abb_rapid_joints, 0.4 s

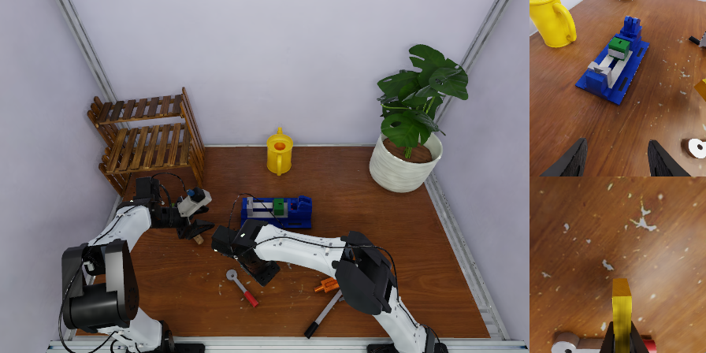R joints 63 128 106 -70 10 110, 209 60 52, 12 -12 -99, -72 -70 0, 12. L joints 9 91 56 -34 54 65, 341 222 129, 33 -76 -55, -92 -40 0, 56. Camera -108 43 882, 63 1 -78, 0 -100 -1
T_ROB_R: MoveAbsJ [63.2,127.8,105.8,-70.4,9.8,110.2], vmax, fine, tool0;
T_ROB_R: g_MoveTo 11.8;
T_ROB_L: MoveAbsJ [9.4,91.3,56.3,-33.8,54.3,64.8], vmax, fine, tool0;
T_ROB_L: g_MoveTo 55.8;

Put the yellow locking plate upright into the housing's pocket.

T_ROB_R: MoveAbsJ [63.2,127.5,105.8,-70.9,9.9,110.2], vmax, fine, tool0;
T_ROB_R: g_MoveTo 0.0;
